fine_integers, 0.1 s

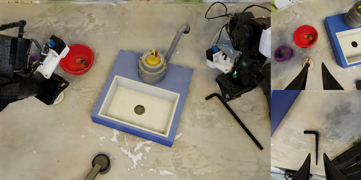R 333 -263 59, -7 -4 -100, 50 -87 0, 31. L 352 195 104, 52 -32 -79, -54 -84 -2, 33. Camera 4 0 696, 48 0 -88, 0 -100 0
33322,-26341,5928,30087,8075,-1280,3073,35163,19547,10448,27080,-8049,9363,3326

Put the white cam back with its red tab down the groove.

33328,-26341,5949,30090,8076,-1292,3202,33857,21518,9486,26261,-9702,8711,3402
